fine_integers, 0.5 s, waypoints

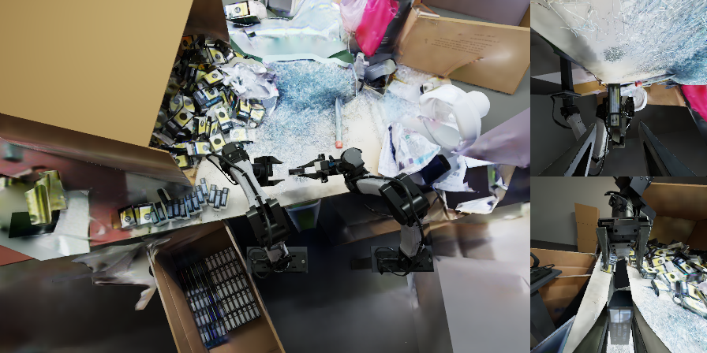R 309 151 139, -10 99 -3, 98 11 17, 22. L 302 223 164, 18 -79 -58, 98 8 20, 54. Camera -53 281 1437, 26 0 -97, -1 -100 0
30860,15136,13904,-10590,-13952,-12424,2211,30223,22333,16423,16166,15851,-6069,5417

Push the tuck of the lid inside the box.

30706,15035,13645,-10636,-13937,-12331,2018,29986,22018,14705,15225,14977,-7330,5398
